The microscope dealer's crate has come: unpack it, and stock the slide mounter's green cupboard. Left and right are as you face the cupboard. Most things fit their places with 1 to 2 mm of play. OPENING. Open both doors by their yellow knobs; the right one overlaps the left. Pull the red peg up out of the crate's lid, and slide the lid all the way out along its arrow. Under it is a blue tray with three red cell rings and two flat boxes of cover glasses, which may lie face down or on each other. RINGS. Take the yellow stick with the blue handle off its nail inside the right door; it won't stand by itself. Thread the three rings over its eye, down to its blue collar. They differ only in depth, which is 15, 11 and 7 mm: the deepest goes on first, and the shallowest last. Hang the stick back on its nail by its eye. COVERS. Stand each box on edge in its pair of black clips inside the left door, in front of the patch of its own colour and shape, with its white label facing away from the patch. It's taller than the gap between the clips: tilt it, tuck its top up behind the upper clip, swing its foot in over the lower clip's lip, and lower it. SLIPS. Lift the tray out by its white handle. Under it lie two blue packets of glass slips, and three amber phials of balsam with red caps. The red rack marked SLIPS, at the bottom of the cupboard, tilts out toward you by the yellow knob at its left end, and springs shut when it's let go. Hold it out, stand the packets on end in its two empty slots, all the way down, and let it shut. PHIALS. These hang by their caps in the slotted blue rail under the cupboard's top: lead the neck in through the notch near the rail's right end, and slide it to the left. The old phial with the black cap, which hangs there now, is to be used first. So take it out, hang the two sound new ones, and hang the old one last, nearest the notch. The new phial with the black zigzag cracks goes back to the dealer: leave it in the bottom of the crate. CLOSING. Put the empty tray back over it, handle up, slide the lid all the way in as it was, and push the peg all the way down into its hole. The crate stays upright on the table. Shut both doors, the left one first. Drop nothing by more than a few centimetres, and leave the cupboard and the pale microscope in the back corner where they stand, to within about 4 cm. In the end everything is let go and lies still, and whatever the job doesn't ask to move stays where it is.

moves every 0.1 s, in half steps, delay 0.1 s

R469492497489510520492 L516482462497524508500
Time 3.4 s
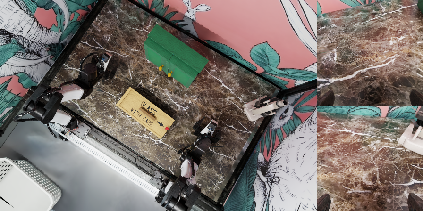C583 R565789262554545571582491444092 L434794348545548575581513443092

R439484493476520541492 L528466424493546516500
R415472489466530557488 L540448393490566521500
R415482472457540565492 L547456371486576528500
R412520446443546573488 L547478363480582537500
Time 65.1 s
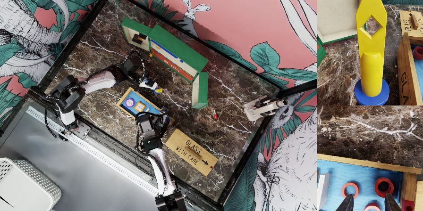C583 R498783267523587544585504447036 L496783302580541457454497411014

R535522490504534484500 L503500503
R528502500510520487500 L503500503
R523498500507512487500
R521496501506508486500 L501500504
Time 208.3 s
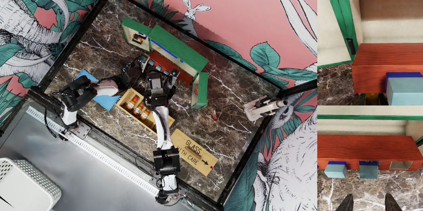C583 R511777310534581548580501441037 L485797346555544571580497440014

R476490405475504517500 L499518504
R473496397472504520500 L499518504
R468492394470502521500 L499518504
R466488392470502521500 L500518506
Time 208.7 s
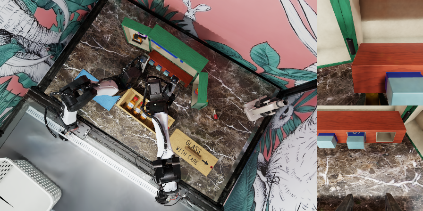C583 R509776299529587539580500439037 L485797346555544571580497440014

R468488394470502521500 L499518504
R468488391469502523500 L500518506
R468490388467502524500 L500518506
R468490388469502523500 L500518506
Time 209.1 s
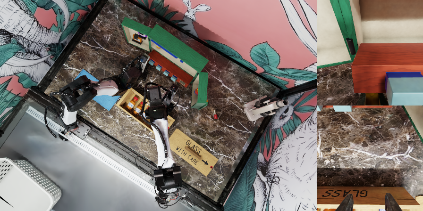C583 R505774285519595525579500439037 L485797346555544571580497440014

R468490385466502523500 L499518504
R468490391467502521500 L499518504
R472490401470504518500 L499518504
R475494412475504517500 L499518504
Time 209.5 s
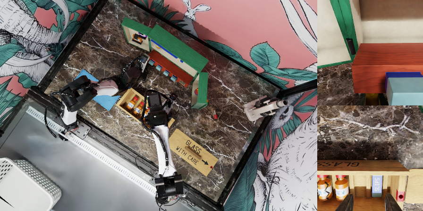C583 R502773274511598515579500439037 L485797346555544571580497440014

R480506432480502511500 L499518504
R485514448484502510500 L500518506
R489520460487502507500 L500518506
R490516470492502506500 L500518506
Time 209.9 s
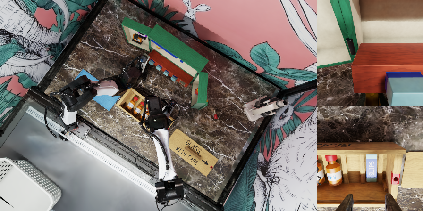C583 R500776265506600505579499438037 L485797346555544571580497440014

R492510477496502504500 L499518504
R492504483 L499518504
R492504486 L500518506
R492506489 L499518504
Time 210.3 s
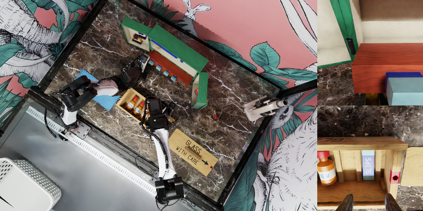C583 R500778263505600503579498438037 L485797346555544571580497440014

R493508490 L499518504
R494502492 L499518504
R494496492 L500518506
R494494492 L499518504
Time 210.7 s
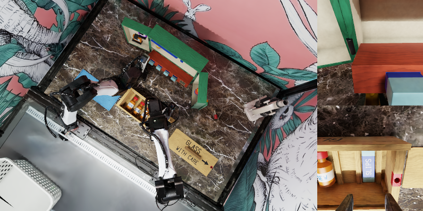C583 R499780263505600503579498438037 L485797346555544571580497440014

R494494489 L499518504
R494494489 L499518504
R496494487 L500518506
R494494489 L499518504
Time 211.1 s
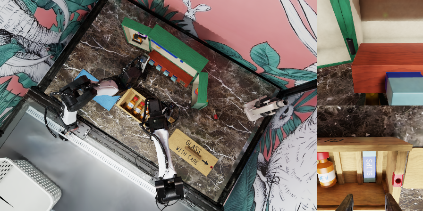C583 R499780263504600504579499438037 L485797346555544571580497440014

R497496489 L499518504
R499498490 L500518506
R501500493 L500518506
R501502496 L499518504
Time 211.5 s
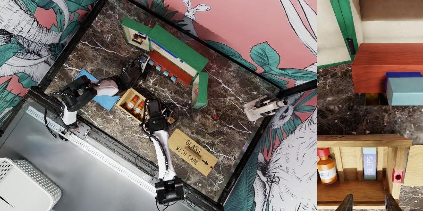C583 R499779262504600504578499438037 L485797346555544571580497440014

L499518504
L499518504
L499518504
R503524503 L500518506
R504548504 L499518504
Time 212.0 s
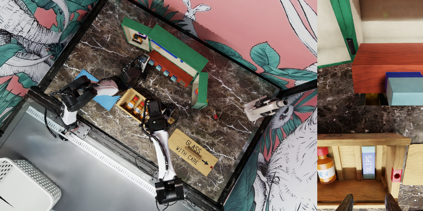C583 R499780262504600503578499438037 L485797346555544571580497440014

R503556508 L499518504
R503550517 L500518506
R500544525 L500518506
R500546523 L499518504
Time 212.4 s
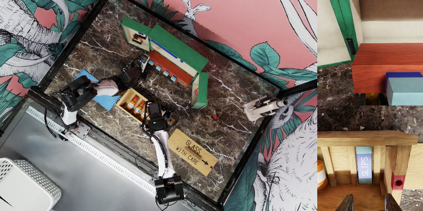C583 R499786261504600502578498438037 L485797346555544571580497440014

R500548520 L499518504
R501548518 L499518504
R501546518 L499518504
R503546517 L500518506
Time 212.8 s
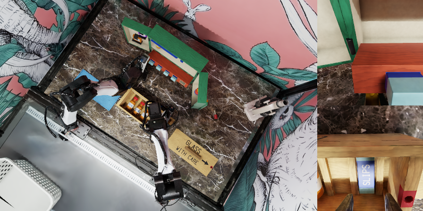C583 R499792261504600502578498438037 L485797346555544571580497440014

R503534517 L499518504
R503532517 L499518504
R504530516 L500518506
R504534513 L500518506
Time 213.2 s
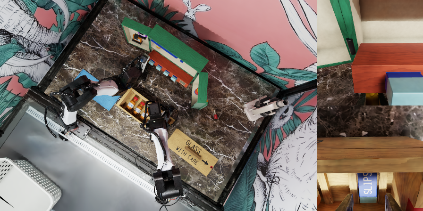C583 R499795262504600503578499438037 L485797346555544571580497440014

R504534510 L499520504
R506534511 L499518504
R506534511 L499518504
R506530511 L499518504
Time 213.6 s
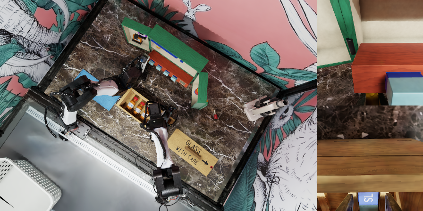C583 R499798262504600503578499438037 L485797346555544571580497440014

R504524510 L499518504
R504518510 L499518504
R506516508 L499518504
R504516507 L500518506
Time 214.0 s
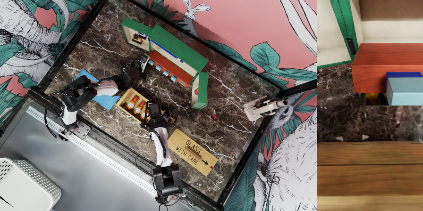C583 R499800263504600504578500438037 L485797346555544571580497440014

R506516506497498500495 L499518504
R504514504497498500495 L499518504
R501506504499498501494 L499518504
R500500506500498500494 L499520504
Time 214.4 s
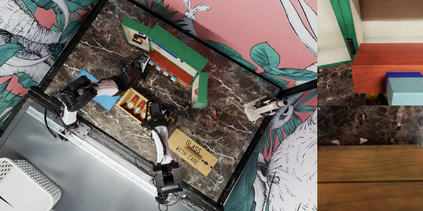C583 R499802263504600502578499438032 L485797346555544571580497440014

R500500503500500500494 L500518506
R499500504500500500494 L499518504
R499500504500500500494 L499518504
R499500504501500501494 L500518506
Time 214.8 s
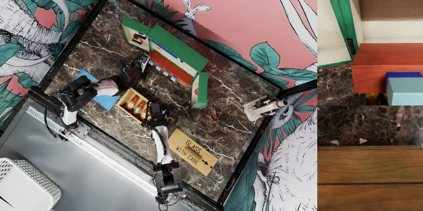C583 R500802263504600502579498438026 L485797346555544571580497440014

R499500504501500501495 L499518504
R499500504501500501495 L499518504
R500500503500500500507 L500518506
L499518504
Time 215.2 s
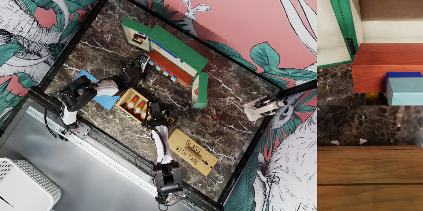C583 R500802263504600502579498438025 L485797346555544571580497440014

L499518504
L499518504
L499518504
L499518504
L499518504
L500518506
L499518504
L499518504
L499518504
L499518504
L500518506
R496470499500500500490 L500518506
R493440496 L499518504
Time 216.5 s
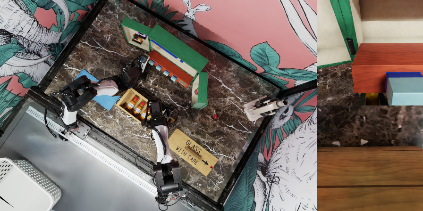C583 R499802263504600502579498438025 L485797346555544571580497440014

R494426494 L499518504
R497424486 L499518504
R499426479 L499518504
R499428476 L500518506
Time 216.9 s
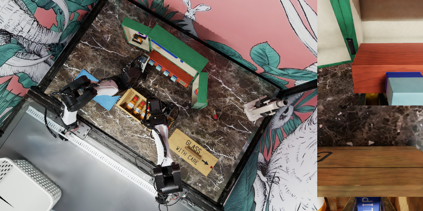C583 R499794265503600503579499438025 L485797346555544571580497440014

R497406475 L500518506
R496382473 L499518504
R531392463501496499490 L499518504
R569418448499490499490 L500518506
